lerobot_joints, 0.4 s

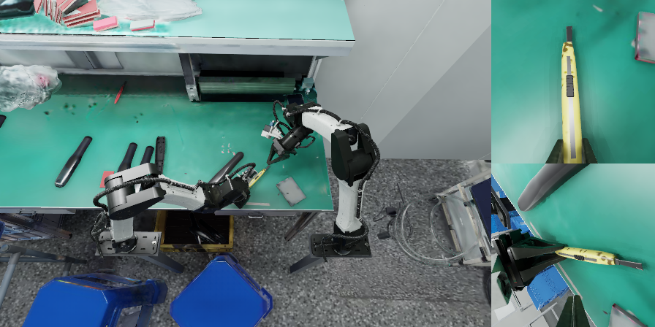R joints 21 121 89 -71 -46 -14, 286 -124 80, -40 62 -68, 32 -59 -74, 0. L joints -69 111 50 16 -18 -17, 208 -41 15, 52 -52 -67, -71 -71 0, 14. Camera -168 -17 951, 45 -2 -89, 0 -100 2
{"right_j1.pos": 21.0, "right_j2.pos": 121.0, "right_j3.pos": 89.0, "right_j4.pos": -70.6, "right_j5.pos": -46.2, "right_j6.pos": -14.3, "right_grip.pos": 0, "left_j1.pos": -69.2, "left_j2.pos": 110.8, "left_j3.pos": 49.9, "left_j4.pos": 16.4, "left_j5.pos": -17.8, "left_j6.pos": -17.0, "left_grip.pos": 15}

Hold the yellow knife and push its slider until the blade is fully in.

{"right_j1.pos": 23.6, "right_j2.pos": 120.5, "right_j3.pos": 84.0, "right_j4.pos": -60.9, "right_j5.pos": -47.0, "right_j6.pos": -10.4, "right_grip.pos": 0, "left_j1.pos": -69.2, "left_j2.pos": 110.8, "left_j3.pos": 49.9, "left_j4.pos": 16.4, "left_j5.pos": -17.8, "left_j6.pos": -17.0, "left_grip.pos": 0}
